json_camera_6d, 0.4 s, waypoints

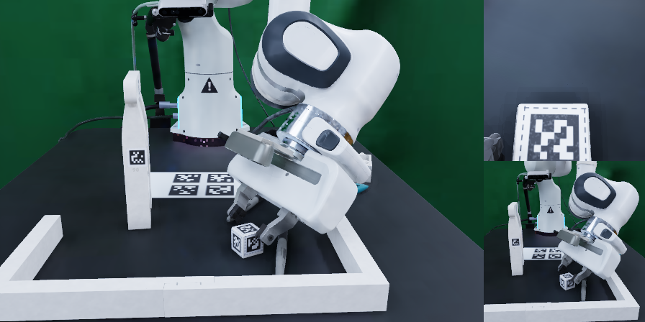R 13 76 574, -61 78 -12, -50 -27 82, 57. Camera 279, 1 -95 -30
{"arm": {"position": [0.013, 0.076, 0.574], "rotation": [-0.612, -0.562, -0.557, -0.501, -0.269, 0.822], "gripper": 0.057}}

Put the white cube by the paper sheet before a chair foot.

{"arm": {"position": [0.012, 0.089, 0.567], "rotation": [-0.605, -0.572, -0.554, -0.502, -0.266, 0.823], "gripper": 0.046}}
